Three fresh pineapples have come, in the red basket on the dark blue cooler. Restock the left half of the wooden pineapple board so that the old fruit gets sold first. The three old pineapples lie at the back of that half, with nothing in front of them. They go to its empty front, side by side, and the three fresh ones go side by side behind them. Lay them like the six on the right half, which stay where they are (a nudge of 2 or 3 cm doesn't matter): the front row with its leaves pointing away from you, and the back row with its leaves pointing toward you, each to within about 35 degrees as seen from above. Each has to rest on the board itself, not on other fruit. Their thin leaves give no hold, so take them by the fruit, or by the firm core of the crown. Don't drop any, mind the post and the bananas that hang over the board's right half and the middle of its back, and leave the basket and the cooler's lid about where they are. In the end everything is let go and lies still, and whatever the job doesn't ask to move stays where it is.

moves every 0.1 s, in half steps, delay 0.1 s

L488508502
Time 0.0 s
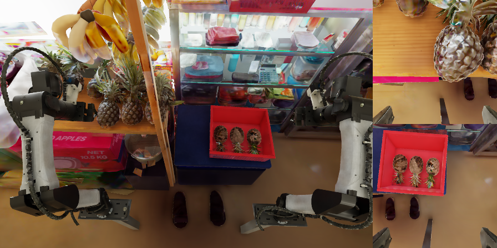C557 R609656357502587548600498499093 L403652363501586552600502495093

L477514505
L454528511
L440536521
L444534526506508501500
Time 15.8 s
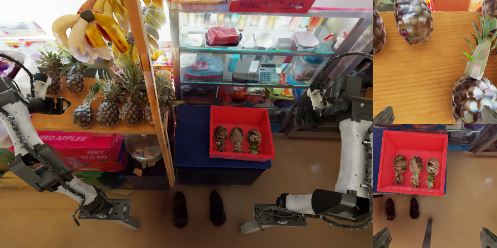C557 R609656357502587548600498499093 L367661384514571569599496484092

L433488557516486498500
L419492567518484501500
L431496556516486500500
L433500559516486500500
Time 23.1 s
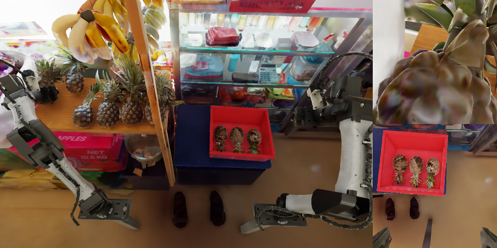C557 R609656357502587548600498499093 L334680411487563576597494522086

L484446401509476507490
L482446414509480505490
L480448420509480507490
L482450429511482510490
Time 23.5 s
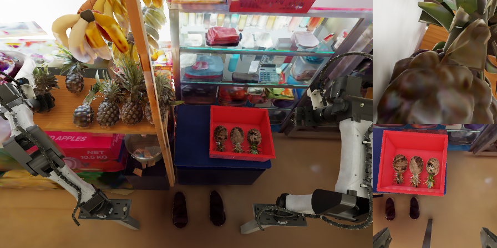C557 R609656357502587548600498499093 L334680400481564574595494530086

L489452428511482510490
L488454431511484510490
L487454450511488510490
L489462462511490510490
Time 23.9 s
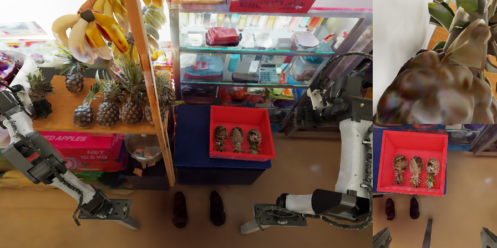C557 R609656357502587548600498499093 L333680390474563573593495537086

L490468470509492507490
L492472471509492507490
L491476468507492507490
L493480467505492507490
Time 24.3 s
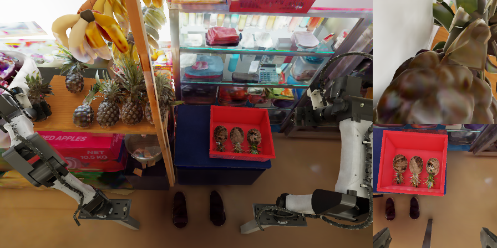C557 R609656357502587548600498499093 L333680389473561574592495538086

L493480469503494505490
L492488471502494502490
L492492471502494502490
L492496473502494502490
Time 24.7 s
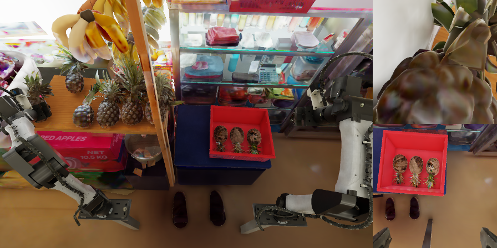C557 R609656357502587548600498499093 L333680388472559576592495539086

L492496473500494502490
L492494473498494502490
L492494473498494502490
L492496473498494502490
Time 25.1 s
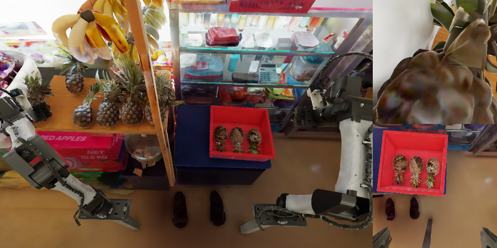C557 R609656357502587548600498499093 L333680388471558576592495538086

L492494473498494502490
L492496474496494501490
L495496481496494501490
L498496490
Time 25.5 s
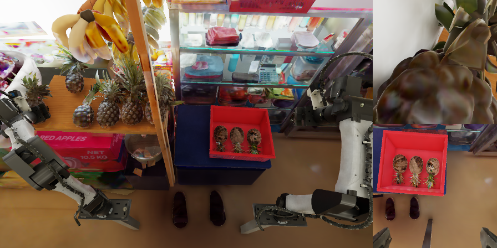C557 R609656357502587548600498499093 L332680386470558576591495540086

L501496496
L502496500
L502496500
L504496503
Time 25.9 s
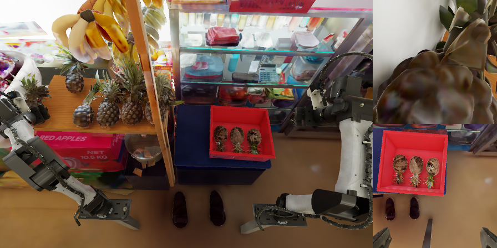C557 R609656357502587548600498499093 L332680385468559574591496542086

L504496503
L503496505
L503496505
L503496505
L503496505
L501496504
L501496504
L501496504
L501496504
L501496504
L501496504
L501496504
L502496502
L502496502502502500514
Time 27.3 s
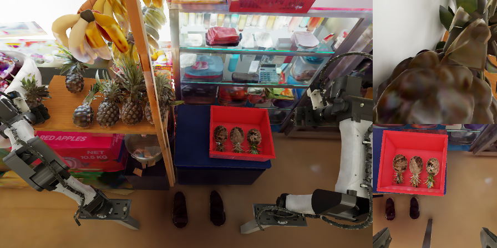C557 R609656357502587548600498499093 L332680384468560574591496542086

L500496502502502500508
L500496502502502500507
hold
L499506504
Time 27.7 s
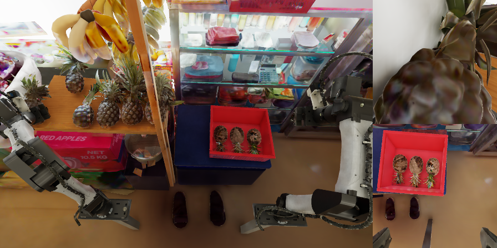C557 R609656357502587548600498499093 L332679384468559574591497542092

L500506502
L503496496
L506484487
L512458472
L519434454
L521428457
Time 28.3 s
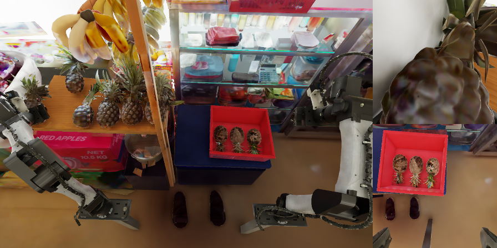C557 R609656357502587548600498499093 L332675382467558575591497542092

L522440463
L520476477495502493500
L516506486493502491500
L511518492493500491500
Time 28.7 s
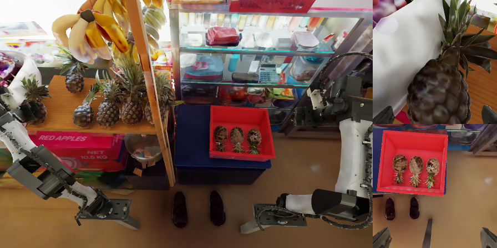C557 R609656357502587548600498499093 L334665378466556576591498542092

L509514493495500493500
L507512495495500493500
L507512495495500493500
L505510495497500495500
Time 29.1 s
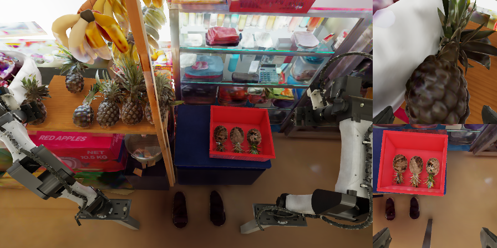C557 R609656357502587548600498499093 L334666377467558575591497542092

L502504498
hold
hold
hold
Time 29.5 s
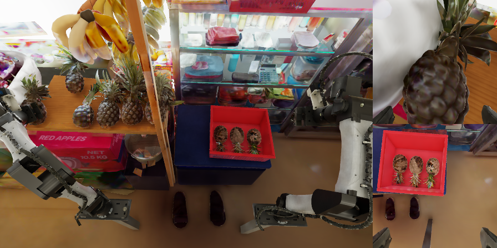C557 R609656357502587548600498499093 L335667377468559574591496542092

hold
R497512510498500500500 L507490505500502500495
R493524517496500501500 L517480507500504502495
R489546535492500501500 L534466519499508504500
R487564549488502500500 L548458527497512504500
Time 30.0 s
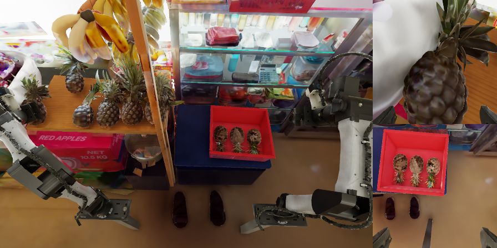C557 R609657358501588548600499500093 L335666377468559574591496541088

R486566555488502500500 L554454530497512506500
R487566557490504501500 L556460533495512505500
R487564557494506501500 L554470534493512505500
R485568558492506499500 L557476541491512505500
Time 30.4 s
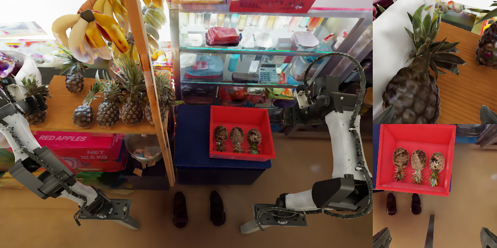C557 R605668365500591540600500501093 L344658383474558577594498534088

R489550545496506499500 L538490528493508503500
R489552545496506499500 L535508536490508502500
R489556545494506499500 L536524544488508500500
R482570552492504499500 L542522557488512500500
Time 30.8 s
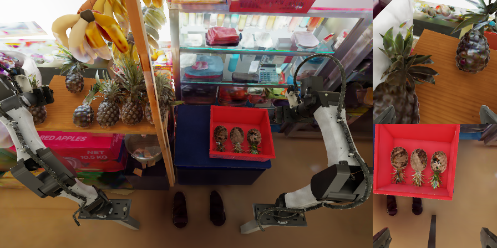C557 R603677371500593537600500500093 L352653389478558578596501527088

R488558541492504499500 L534520545490510501500
R486560538492504499500 L524528544490508501500
R486558542494504499500 L523536550490510501500
R481574548492504499500 L529542563490512501500
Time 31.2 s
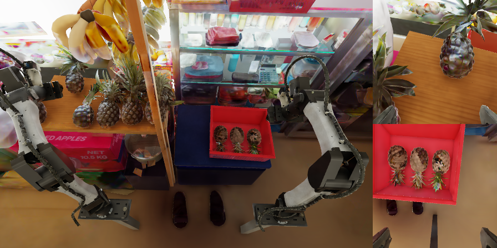C557 R600687378500595532600500499093 L359655398484560578598502519088

R485562534492504499500 L525538552492510501500
R487562534492504499500 L517540547494510501500
R485562536494504499500 L509538548495510503500
R481576544492504499500 L510542558497512504500
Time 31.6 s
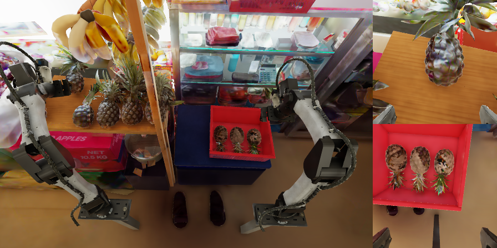C557 R598696383500596528600501499093 L363660404490563577599501512088

R485560534494504499500 L506534552499510504500
R485560534494504499500 L508528542502508502500
R484560538496504497500 L503516535504508503500
R477574543494504497500 L503512535504508503500
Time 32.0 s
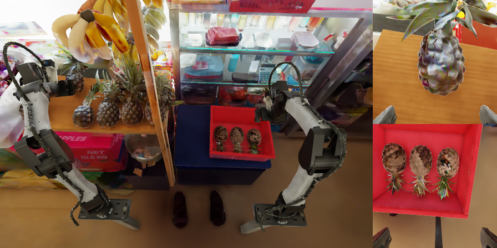C557 R595707389500597524600501498093 L364665410493565576600501508088

R483556536 L503514531504506503500
R484552538498504498500 L504514525502506502500
R484550542500504498500 L503510519
R480566550498504500500 L504510517
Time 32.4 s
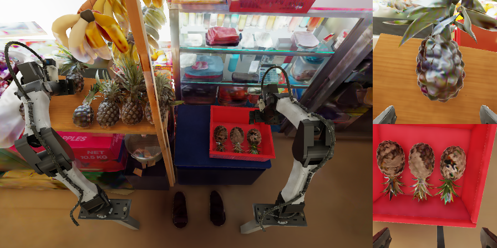C557 R592717392500598520600500497093 L364665411494565576600501507088

R483558534 L502510516
R483560530496504499500 L502510516
R481560534496504499500 L502508514
R475572543 L501504510
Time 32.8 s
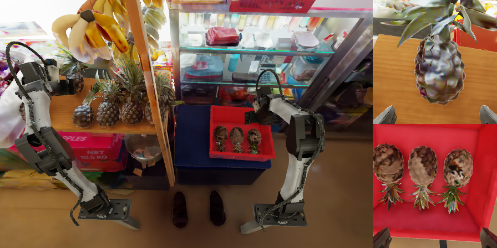C557 R590726397500598518600501496093 L364667413495565576600502506088

R479560531 L501498506
R482562526494504497500 L500496502
R481562530496504497500
R479576535496504497500
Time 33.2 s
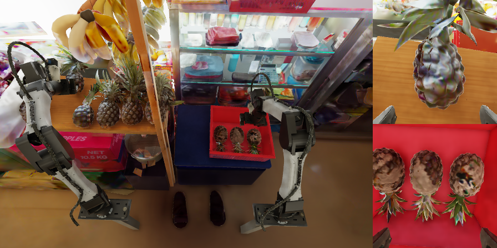C557 R586736402500599516600501496093 L365667414495564577600502505088

R483566520494504497500
R486562514494504497500
R487550516
R487548520498502498500
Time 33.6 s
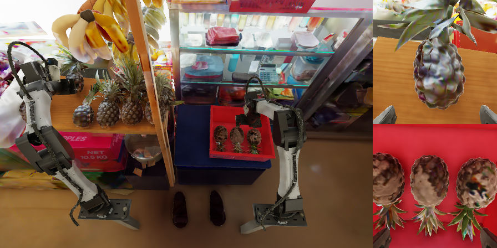C557 R584747406500599514600501495093 L365667414495564577600502505088

R487548516
R488544510
R491536507494502497500
R493530505
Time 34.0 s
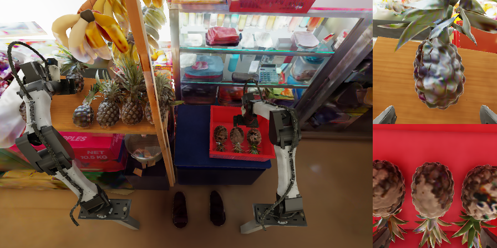C557 R582752408500599514600501495093 L365667414495564577600502505088

R493528505
R494530497494502497500
R495532495494502497500
R494532497494502497500
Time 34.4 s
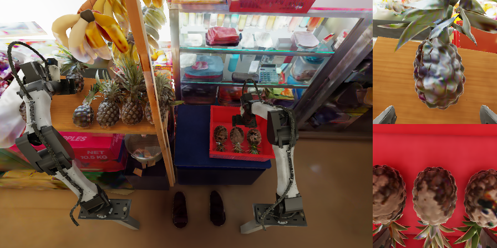C557 R581755410500599514600501494093 L365667414495564577600502505088

R496526499
R496520499
R499516496
R499514496
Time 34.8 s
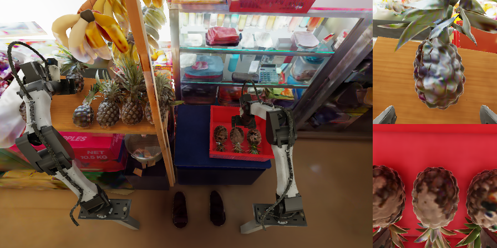C557 R581756410500599514600501493093 L365667414495564577600502505088

R499514496
R499514496
R499514494
R499510494
R501504494
hold
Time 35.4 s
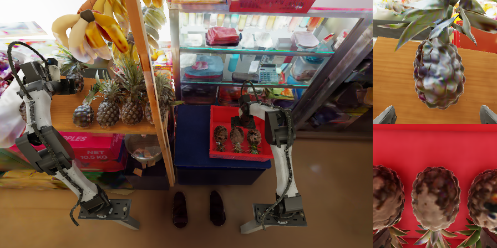C557 R580758410501599513600500493093 L365667414495564577600502505088

hold
hold
hold
hold
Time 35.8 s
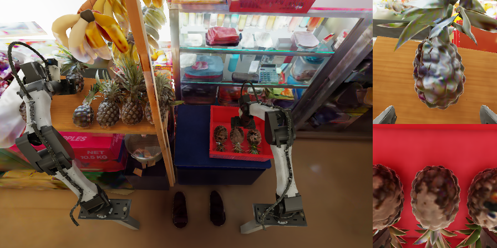C557 R581758410501599512600500493093 L365667414495564577600502505088

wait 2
R499512504 L501506508
R501526508 L502514516
R500554514500498500500 L501530536
R501572518 L497544550
R501570518 L492550555
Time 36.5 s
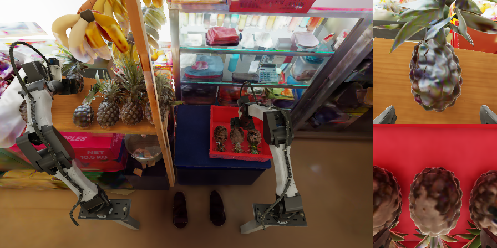C557 R580765411502599511600499493093 L366669416496564576600502503088

R502558516502496500500 L488544553
R501542518506496501500 L485524548504494503500
R503532523508496501500 L485510544508494503500
R503528521506496501500 L484502542508494503500
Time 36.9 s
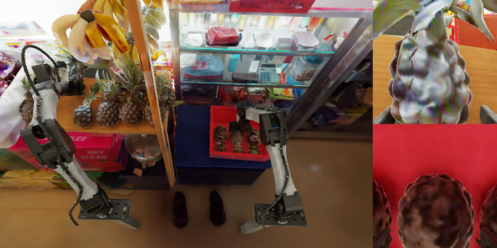C557 R580774411502599510600499494093 L366678422497567574600501503088

R503526519 L484502538508494503500
R502522514 L485502534508494503500
R502520510 L485502532506496503500
R504518511 L487504530506496503500
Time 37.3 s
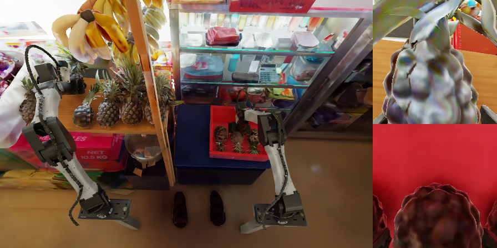C557 R580777412502599511600499494093 L366679424497566575600501503088

R504518511 L487506530504496503500
R504518511 L488506528504496503500
R503514509 L488502525504496503500
R503508509 L489498521506496503500
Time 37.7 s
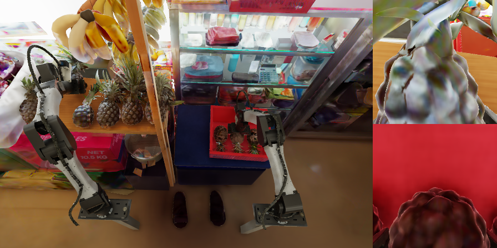C557 R580780413502599511600499494093 L366681426497566575600502503088

R505504507 L489496519506496503500
R505500509 L489494517506496501500
R505502507 L490498515504496501500
R503502507 L490498515
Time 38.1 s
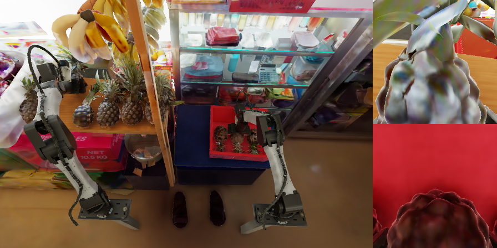C557 R580781413502599511600499494093 L365680427496565576600502503088

R503500507 L490498513
L493498509
L497498506
L498496502
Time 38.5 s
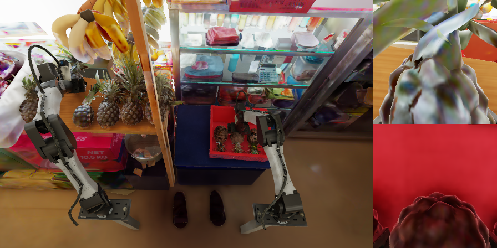C557 R580780414501599512600499496093 L364680428495564576600502505088

L500498502
hold
hold
hold
R500502498500502502460 L500502500500500500460
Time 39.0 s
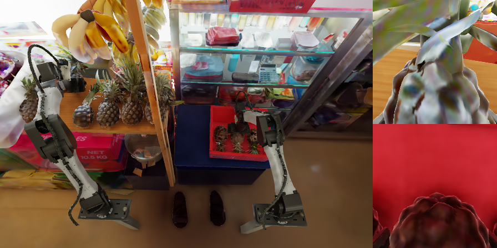C557 R580780414501599512600499496093 L364680429495564577600502505088

R500502498500502502460 L500500500500500500460
R496502497500500502460 L498500500500498502460
R496502497500500502460 L496500497500498502460
R496500497500500502460 L496502497500498500460
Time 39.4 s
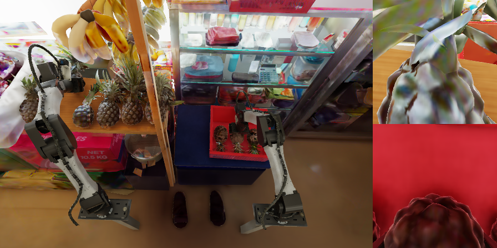C557 R581781414502599512600499496080 L365680429495564577600502505071

R496486497 L499488496
R497472495 L497478493
R495434495 L496456473498500500490
R493394493501502504490 L493434450
R484368496503504509490 L493424426
R480340515510506512490 L492416406502504502490
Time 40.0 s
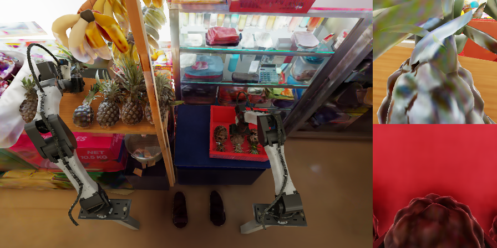C557 R581780408501600506600499495080 L364680426496567574600501505071

R479346545521504511490 L494418420505504505490
R484368554523504507490 L501418450511506506490
R481372544521504509490 L508408457517510507490
R485396530515504506490 L512406472521510509490
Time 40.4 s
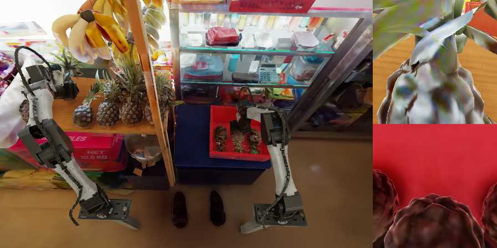C557 R579769410497599510600503494080 L361679416495573568600499508071

R476376527518506513490 L514398447521512509490
R465352529524508518490 L508390430523510509490
R467358533524506516490 L506392444527510510490
R460348540528508518490 L505386440529510510490
